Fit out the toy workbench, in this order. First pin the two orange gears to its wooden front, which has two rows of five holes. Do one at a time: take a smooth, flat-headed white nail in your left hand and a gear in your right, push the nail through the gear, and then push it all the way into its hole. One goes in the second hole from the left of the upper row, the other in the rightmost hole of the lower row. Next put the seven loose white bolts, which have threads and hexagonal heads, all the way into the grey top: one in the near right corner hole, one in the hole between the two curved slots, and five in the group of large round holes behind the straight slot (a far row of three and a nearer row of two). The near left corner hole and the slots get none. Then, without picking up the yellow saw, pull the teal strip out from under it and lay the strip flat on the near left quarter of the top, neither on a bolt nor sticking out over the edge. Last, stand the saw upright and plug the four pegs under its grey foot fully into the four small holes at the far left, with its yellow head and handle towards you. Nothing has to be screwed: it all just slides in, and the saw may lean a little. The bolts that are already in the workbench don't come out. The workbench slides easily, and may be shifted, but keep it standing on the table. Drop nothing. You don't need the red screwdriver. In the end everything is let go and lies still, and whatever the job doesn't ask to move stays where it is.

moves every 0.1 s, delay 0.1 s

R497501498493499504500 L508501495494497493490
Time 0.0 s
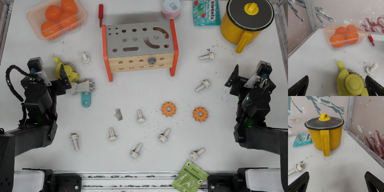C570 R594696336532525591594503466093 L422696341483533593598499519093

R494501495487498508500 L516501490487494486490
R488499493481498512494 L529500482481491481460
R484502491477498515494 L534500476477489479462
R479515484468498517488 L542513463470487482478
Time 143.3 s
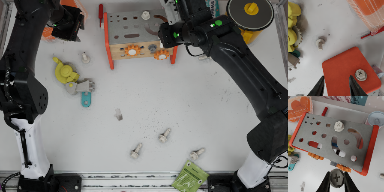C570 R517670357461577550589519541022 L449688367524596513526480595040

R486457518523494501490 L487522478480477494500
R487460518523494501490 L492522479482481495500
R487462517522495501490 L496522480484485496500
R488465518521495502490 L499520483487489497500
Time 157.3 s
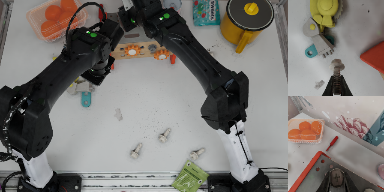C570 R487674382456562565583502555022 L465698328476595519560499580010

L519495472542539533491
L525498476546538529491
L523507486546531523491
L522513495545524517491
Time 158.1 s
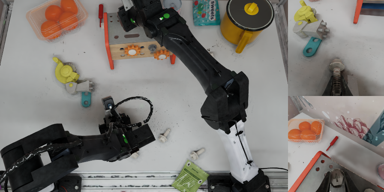C570 R487674382456562565583502555022 L473716309472555578595505531010

L505485511511499497491
L502486508508499499491
L500487507507499500491
L499488506506499501491
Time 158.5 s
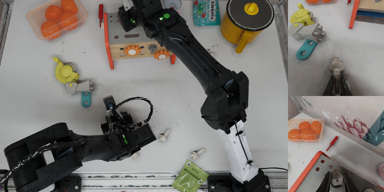C570 R487674382456562565583502555022 L475716310473553580595500531010

L499488506506499501491
L499488506506499501491
L499488506506499501491
L499488506506499501491
L499489506506499501491
L499488506506499501491
L499490505505499501491
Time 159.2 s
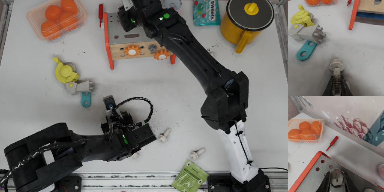C570 R487674382456562565583502555022 L475715311473552581595500532010

L500491504504499500491
L500492504504500500491
L500492504504500500491
L500492504504500500491
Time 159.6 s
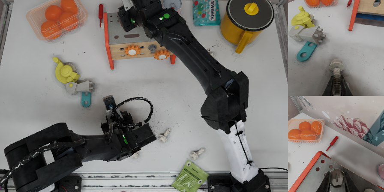C570 R487674382456562565583502555022 L475715311473551582595499531010

L499492503503499501491
L498492503503499501491
L498492503503499501491
L498492503503499501491
L498492503503499501491
L498492503503499501491
L498492503503499501491
L498496503503499501491
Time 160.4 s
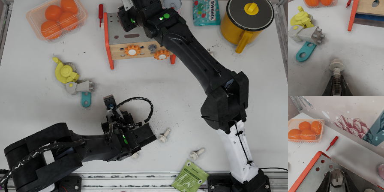C570 R487674382456562565583502555022 L475714311473551582595499531010

L498500503503499500491
L499505502
L499508502
L498507501
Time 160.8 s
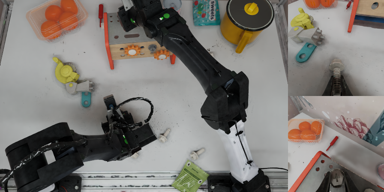C570 R487674382456562565583502555022 L475715312473549583595499532010

L499504501
hold
hold
hold
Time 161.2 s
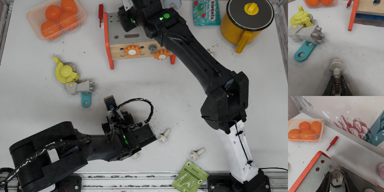C570 R487674382456562565583502555022 L475716312473549583595499532010

hold
L498500501
L498500501
hold
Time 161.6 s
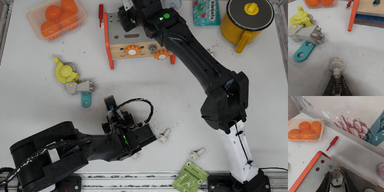C570 R487674382456562565583502555022 L475716312473549583595499532010

hold
hold
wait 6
R501506499502500501490 L500500500500500501528
R501511498504500503490 L500500500500500500528
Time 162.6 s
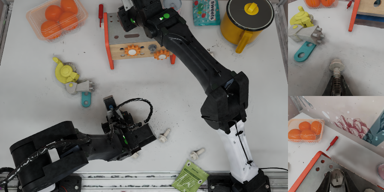C570 R487675383456562565583501555022 L475716312473549583595498532016

R501514498504500502490 L500500500500500500522
R501502499505500503490
R501498499503500502490 L501490496
R501500498 L503481493
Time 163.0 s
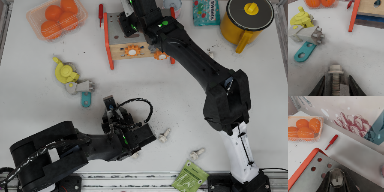C570 R487681383455560566583501555022 L475716312472548583595499532037

R502500497501500501514 L498467481494503501500
R502500497501500501510 L496454472489506501500
R502500496500500500509 L488456469473506502505
R502496497 L481468470457504505505
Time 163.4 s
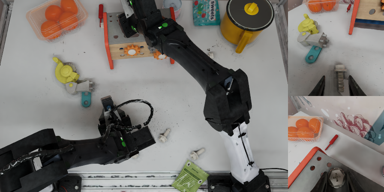C570 R487682383455559567583501555032 L473704307475553581596502528039

R504484494 L478485478445500505500
R506472491 L477495482437497503500
R520460475498500499500 L482501486435496495500
R533448459497501498500 L490504488435495488500
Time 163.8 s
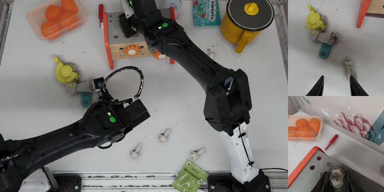C570 R488681381456561566583501555032 L467697310470583547593516532042

R548448441496501498500 L500507493438496478500
R557456432495501498500 L510507498441495469500
R562475428494502497500 L522508506451497465500
R563492429492503495500 L532509513460498463500
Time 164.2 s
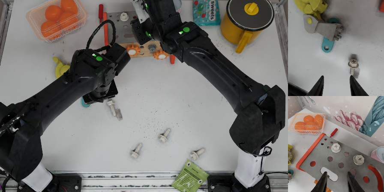C570 R502666361457564564584502555032 L464700319486599495592515535042

R563502429491503495500 L533511502473501471500
R562504428491503495500 L528512493482502479500
R562504429491504495500 L520504484489502486500
R561504430491504495500 L516498486492501490500
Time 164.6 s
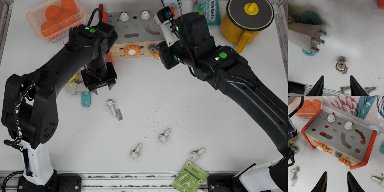C570 R521666339462571560585502552032 L469705322504597476594504533042

R551506440491504495500 L513497488494500493500
R543511449490503495500 L511497490495500494500
R527513467491502496500 L510497490495500495500
R516515479492501497500 L510497490495500495500
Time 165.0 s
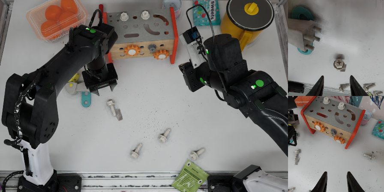C570 R534664324466574557587502549032 L470705322506597475595502532042

R508513487494501498500 L510497490495499495500
R505511489496500499500 L510497490495499496500
R505509491496501499500 L510497491495499496500
R505509491497501499500 L509497491495499496500
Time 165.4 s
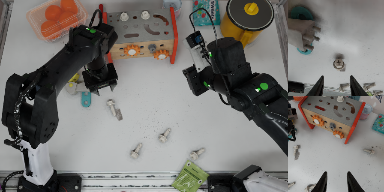C570 R535666323467576555587502549032 L470705322506597475595502532042

R504507492 L509497491495499496500
R504507492 L509497491495499496500
R504507492 L510497491495499496500
R505507493 L509497491495499496500
R505507493 L508497492496499496500
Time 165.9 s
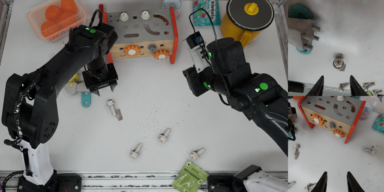C570 R535666323467577555587502549032 L470705321507596474595501532042

R505507493 L507498493496499497500
R504507492 L506498493496499497500
R504506492 L506498493496499497500
R504504494 L506498493496499497500
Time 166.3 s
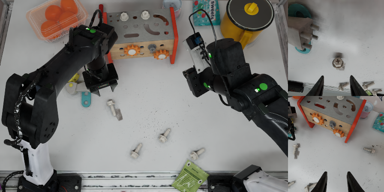C570 R535667322467577554587502549032 L471705321508596474595501532042

R504502495 L506498493496499497500
R503502495 L506498493496499498500
R503502495 L506498493496499498500
R503502495 L506498493496499498500
R503502495 L505498493497499498500
R503502495 L505498493497499498500
R503501495 L505498493497499498500
R502501497 L505498493497499498500
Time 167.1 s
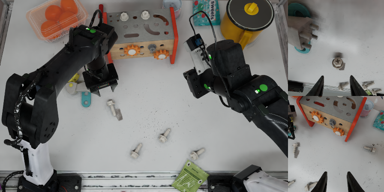C570 R536667321468577554587503548032 L471705321508596474595501532042

R501501498 L505498493497499498500
L505498494497499498500
L504498494497499498500
L502498496
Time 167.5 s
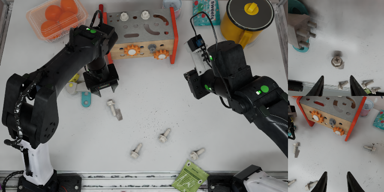C570 R536667321468577554588503548032 L472705320510596472595500533042

L501499497
L501499498
L500499498
L500499498
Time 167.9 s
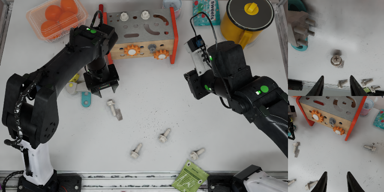C570 R536667321468578554588503548032 L472705320510595471594500533042

L500499498
L500499498
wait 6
L502512497
L503524494
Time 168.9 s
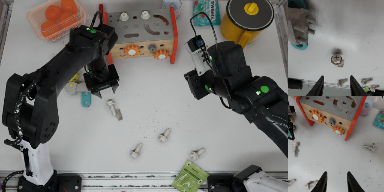C570 R536667321468578554588503548032 L472705319510595470594500533042

L504532494
L507533500503501499500
L509528507505501498500
L508525510505501498500
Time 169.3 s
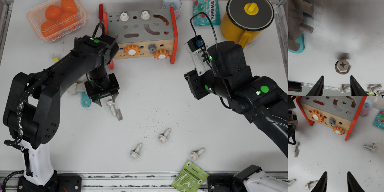C570 R536667321468578554588503548032 L471714314509594467594503533042

L506518510505501498500
L505511509504500498500
L504506508504500499500
L504504507503500499500
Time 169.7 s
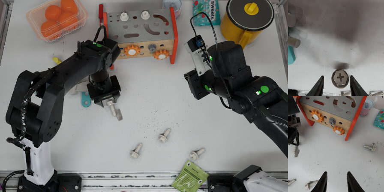C570 R536667321468578554588503548032 L472717315509595469594501533042

L503504506
L503504505
L503504505
L503504505
L503504505
L503504505
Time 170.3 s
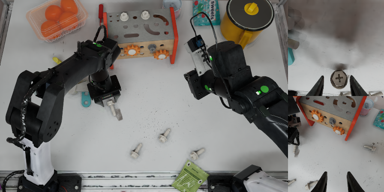C570 R536667321468578554588503548032 L472717316510595470594501533042

L502504504
L501503503
L501501502
hold
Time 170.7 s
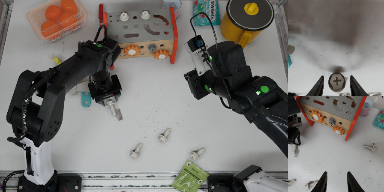C570 R536667321468578554588503548032 L473718316510595471594500533042

hold
hold
L500500501500501500460
L500500501500501500460
L500500501500500500479
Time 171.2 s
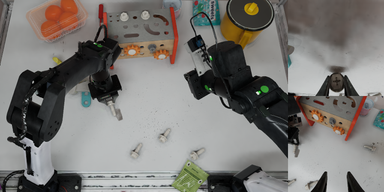C570 R536667321468578554588503548032 L473718316510595471594500533023

L500500501500501500479
L500500501500501500479
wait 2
L499485500
L498470500502501500490
L493453503516508494490
L488439506531516489490
L492429516543523486490
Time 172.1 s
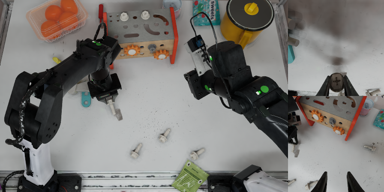C570 R536667321468578554588503548032 L472711315513596476596494528023

L501429533551527486490
L509440546552528489490
L512451548550527493490
L514455547547524496490
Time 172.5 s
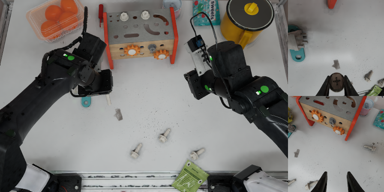C570 R536667321468578554588503548032 L473693321527595515596473496023

L516452547546521497490
L518449547543518498490
L519448544541515498490
L518450541538513498490
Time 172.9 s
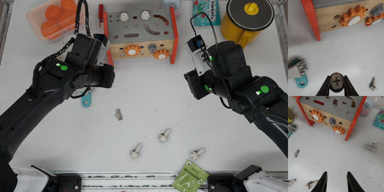C570 R536667321468578554588503548032 L478685332535585539592476469023

L516451538536511498490
L515452535533509498490
L514451533531507498490
L514453530528506498490
